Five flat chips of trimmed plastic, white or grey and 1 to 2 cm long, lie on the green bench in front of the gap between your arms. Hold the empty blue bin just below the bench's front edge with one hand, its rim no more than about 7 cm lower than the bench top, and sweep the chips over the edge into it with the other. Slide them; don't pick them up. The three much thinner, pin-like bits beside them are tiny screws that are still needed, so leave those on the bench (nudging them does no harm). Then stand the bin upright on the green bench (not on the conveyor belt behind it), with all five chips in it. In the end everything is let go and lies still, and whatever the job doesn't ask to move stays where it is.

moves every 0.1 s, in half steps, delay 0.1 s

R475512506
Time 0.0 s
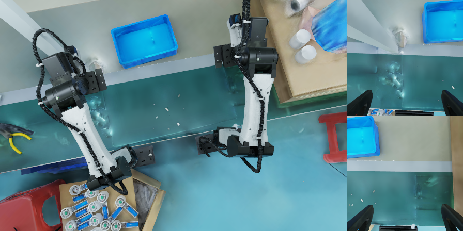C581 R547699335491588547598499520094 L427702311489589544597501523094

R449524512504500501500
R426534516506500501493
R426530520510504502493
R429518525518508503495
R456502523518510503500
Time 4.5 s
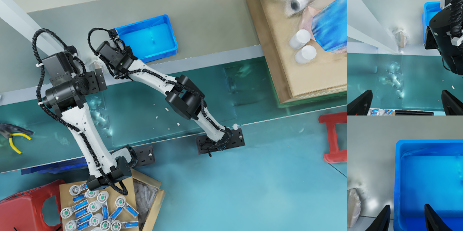C581 R443750357483574565596498527047 L427702311489589544597501523094

R474498512508504501500
R472498512508504501500
R481500507508504501500
R489500506506504499500
R493498507506506501500
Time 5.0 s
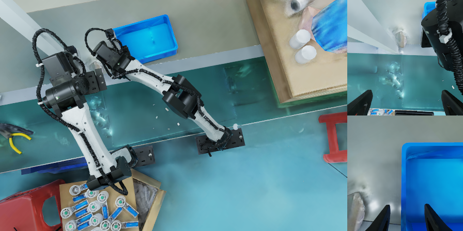C581 R440751358482573566596498528047 L427702311489589544597501523094

R495496507506506501500
R495496507506506501500
R495496507506504499500
R495496507506504499500
R495496507506504499500
R495496507506504499500
R495496507506504499500
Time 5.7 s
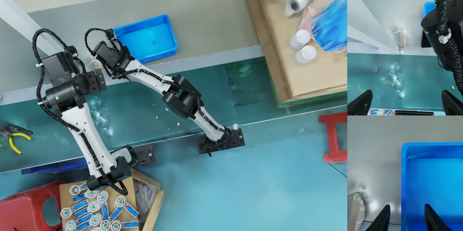C581 R440751358483573566596498527047 L427702311489589544597501523094

R493498505
R496498501
hold
hold
hold
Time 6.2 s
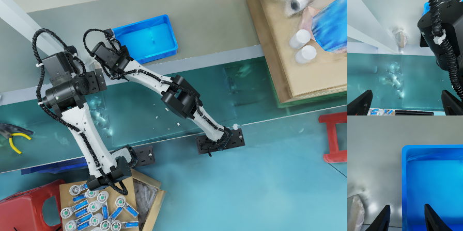C581 R439751359484572568596497526047 L427702311489589544597501523094

hold
R495514505500498502500
R492530511
R492546511
R496562510498496500500
R501568504
R504572503
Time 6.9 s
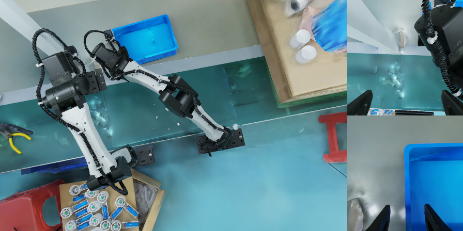C581 R438755360483571569597498526047 L427702311489589544597501523094

R504554501498496498460
R504536501498496500460
R504522501498496500473
R507526495494494497493
R507526495494494497493
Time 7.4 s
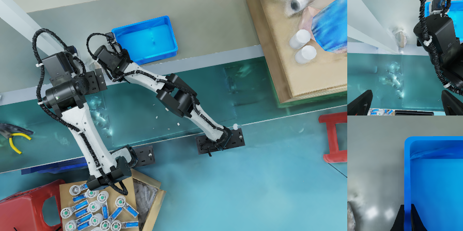C581 R438760361483570570597498525008 L427702311489589544597501523094

R507526495494494497493
R507504495494494497493
R507484495494494497493
R508450489494494497493
R508418485494492497493
R519414473496488497493
R527416468498484500493
R532418467502484500493
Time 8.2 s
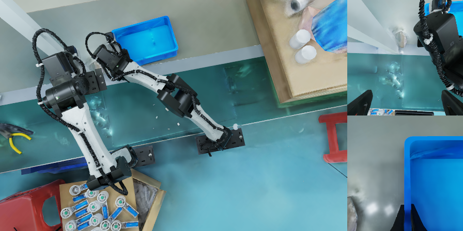C581 R439759359483573566596497527008 L427702311489589544597501523094

R527420472506484503493
R520426479508486503493
R513432482507486505493
R506432487509486508493
R504430488511486510493
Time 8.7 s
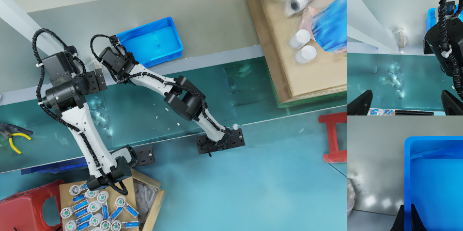C581 R444756353482576563594496533008 L427702311489589544597501523094

R504426488511488510493
R502424490511488510493
R497424495513490510493
R494428499513492510493
R494434501511492510493
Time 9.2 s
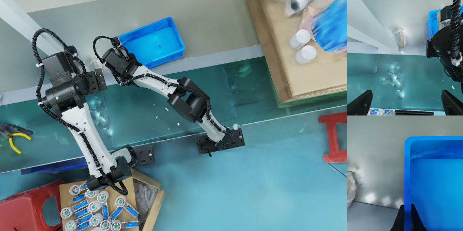C581 R446755351479576562593496536008 L427702311489589544597501523094

R494436499511492508493
R496436499511492508493
R496436499511494508493
R496436499511494508493
R496434501511494510493
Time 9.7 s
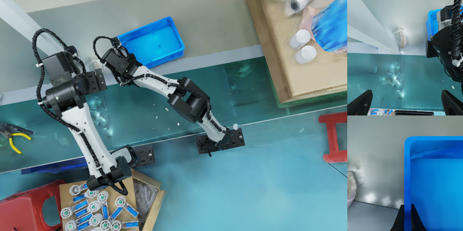C581 R446755351479576562593496536008 L427702311489589544597501523094

R496434501511494510493
R496434501511494510493
R496434501511494510493
R496434501511494508493
R494436501511496508493
R496446501509496508493
R496452501507496507493
R496452501507496507493
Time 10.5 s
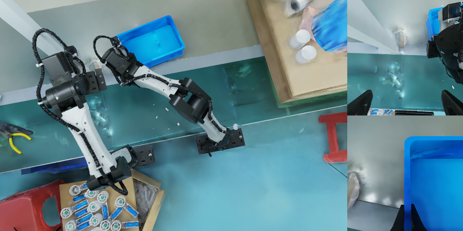C581 R446753351478575562593497537008 L427702311489589544597501523094

R496452501509496508493
R496450501509496508493
R496452501509496506493
R496450501507496505493
R496450501507496507493
R496450501507496507493
R496450501507496507493
R496450501507496505493
R496450501509498506493
R498454502507498505493
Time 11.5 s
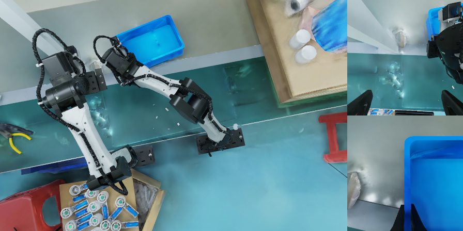C581 R446752351477574563592497538008 L427702311489589544597501523094

R498462502507498505493
R498466502506498503493
R498466502506498503493
R498466502506498503493
R514464478505490505493
R532462454505480505493
R529466456505482505493
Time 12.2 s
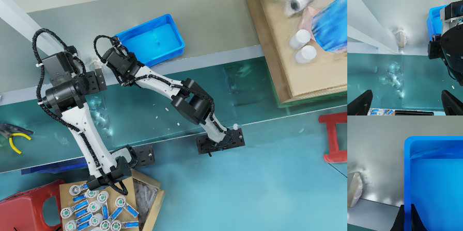C581 R447750349475574563592497540008 L427702311489589544597501523094

R524468453505478505493
R520476449505474507493
R534486430503470505493
R525486445503474505493
R519476446505474507493
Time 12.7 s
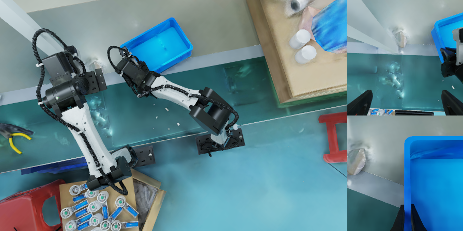C581 R458748337468574559586496551008 L427702311489589544597501523094

R521476445505472509493
R534482430503468507493
R523484445503472507493
R519482446503472507493
R522486441503470507493
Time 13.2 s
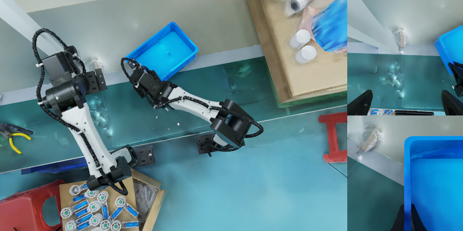C581 R466745326459574554577497563008 L427702311489589544597501523094

R534490426501466506493
R524488441501472506493
R521488443501472504493
R527492435502470502493
R541502422498466500493
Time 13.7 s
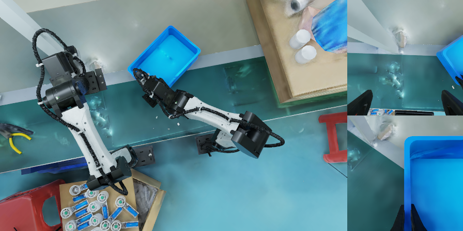C581 R473742315449571548567498574008 L427702311489589544597501523094

R535502435498472500493
R533502434496472497493
R536506429496468497493
R546510418497466495493
R537508431497470495493
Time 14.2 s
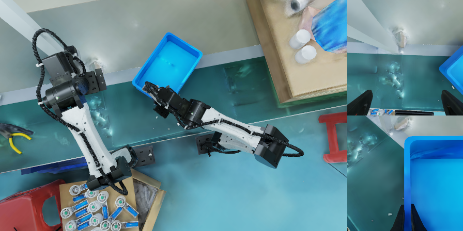C581 R481740303441570540555499584008 L427702311489589544597501523094

R535508431497470495493
R536512425495470495493
R545514412495466495493
R536514429495472495493
R536514429495472493493
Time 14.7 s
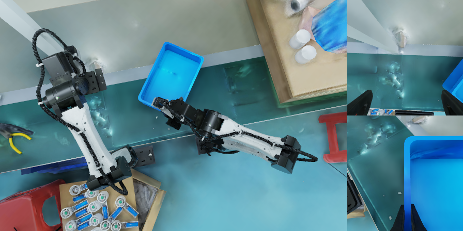C581 R490738290434569531540498592008 L427702311489589544597501523094

R536518425493472491493
R543518412495468493493
R535516431495474493493
R535518433495478493493
R535518433495480491493
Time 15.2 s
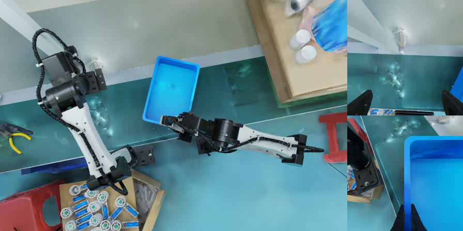C581 R496737276429568517522498598008 L427702311489589544597501523094

R539518419495478491493
R533518445495488491493
R532516454499496492493
R530518454499498492493
R532514440501494494493
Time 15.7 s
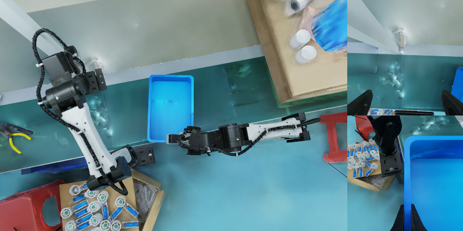C581 R502738259428569500500500600008 L427702311489589544597501523094

R522508463500502498493
R519506471502510498493
R515504468504514499493
R518504448506506499493
R510496465504512503493
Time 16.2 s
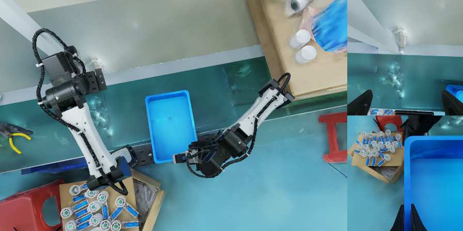C581 R509741243432572488483500598008 L427702311489589544597501523094

R503486470501518506493 L508506499498506500500
R502482462501516508493 L516514499496512499500
R507484444503510509493 L523520498494516497500
R503488458503510507493 L523518498494516497500
R497486455501514508493 L533520497494524497491
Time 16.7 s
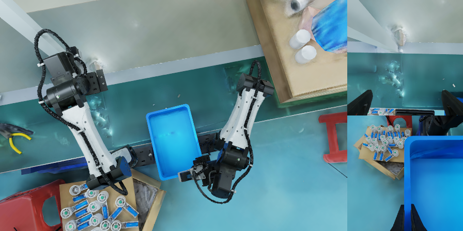C581 R514742230434574485477500597008 L428704310490590542598501520094

R497484445498516510493 L543524497494530497491
R500482427500512512493 L552532494490536496495
R497486441500510510493 L543522495495530495500
R495486444498512512493 L541518495496530497494
R497484441498514512493 L544522493494530497494
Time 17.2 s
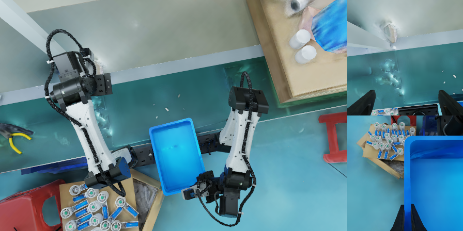C581 R517743217435574485477499597008 L434710310497593537600501506084

R502486425502512512493 L552526492492536497500
R497488443502510511493 L544520493497530495500
R496490447502510511493 L544520493495530495494
R497490445504510511493 L546522491494530497494
R503494430508508511493 L552526492494536497500
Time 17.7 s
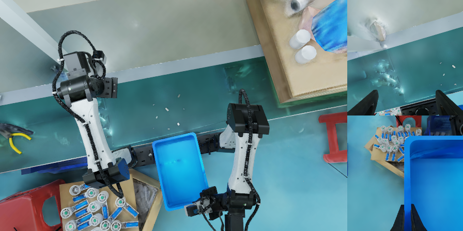C581 R519742202434574484479503598008 L440715309503595531599500489076

R500498449510508512493 L542522493494528497500
R498498451508508511493 L539520494494528497494
R498500447510508512493 L543520495496530497494
R500502439512508512493 L548528494492534497500
R499506453512508512493 L539526494494528497500
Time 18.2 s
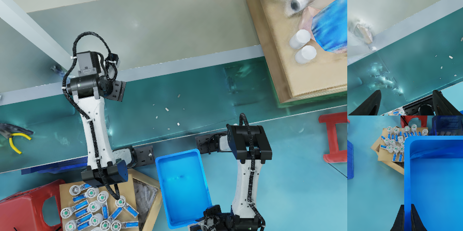C581 R522741185434573483480505598008 L447720308508596525596499472070

R496520477514508512493 L535520498496526497494
R491530494516508513493 L533520499496522497494
R490536498516506513493 L531520499494522497500
R490534496514506512493 L526518500494518497500
R491526494510504512493 L522518500494516497500
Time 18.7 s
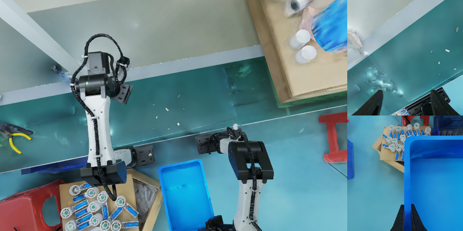C581 R524746177434574485481503598008 L452723307510597521592499460065

R490522496510504512493 L520518499494514497500
R488518498510506512493 L518518499494514497500
R490520500512506512493 L518516499494512497500
R490520500512504512493 L518516499494512497500
R490518500512504512493 L519516497494512497500
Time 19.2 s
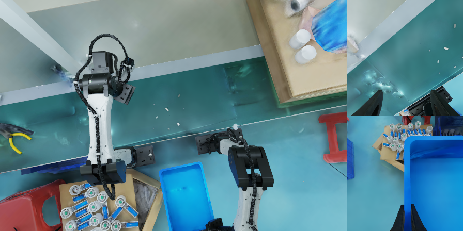C581 R525749175434574484481504598008 L454725307511598519589499455065

R489514506512504512493 L514514498494510497500
R489510508512504512493 L511512498494508497500
R488508512512504512493 L511510498496506497500
R488508512512504512493 L511508498496506497500
R488508514512504512493 L509508497496506497500
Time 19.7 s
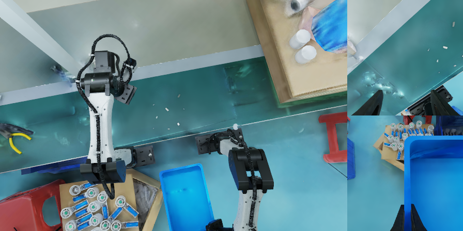C581 R525750173434574484481504598008 L455726307511598518588498452065

R488508514512504512493 L509508497496504497500
R487508516514504512493 L509508497496504497500
R487508516514504512493 L509508497496504497500
R487508518514504512493 L509508497496504497500
R487508518514504512493 L509508497496504497500
R487508518514504512493 L507508497
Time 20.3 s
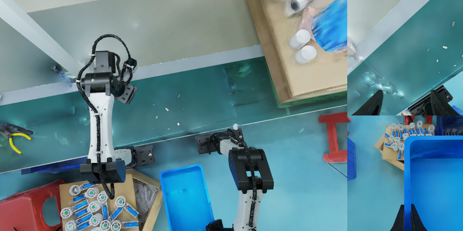C581 R525750173434573483481505598008 L456726307512598518588498452065

R487508518514504512493 L506506499
R487508518514504512493 L504502499
R489508516515504510493 L504502501
R491506517513504508493 L504500501
R494500513509502506493 L504500501
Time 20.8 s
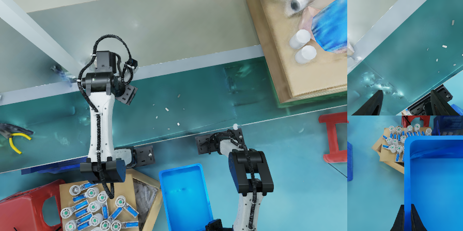C581 R524751173431571486482502598008 L456727307512598517587498451065

R496498512506502503493 L504500501
R496498510506502501493 L504500501
R498498510506502501493 L504500501
R499498508506500501493
R498500510506500501493
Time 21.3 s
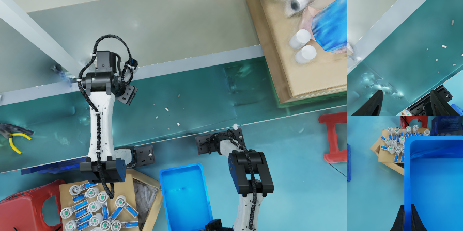C581 R524751174431571487483501598008 L456727307512598516587497451065

R498500510506500501493
R498500510506500501493
R498500510506500501493
R498500510506500501493
R499530508506500501493 L512510498498510502494
R499560506 L525520496493518503494
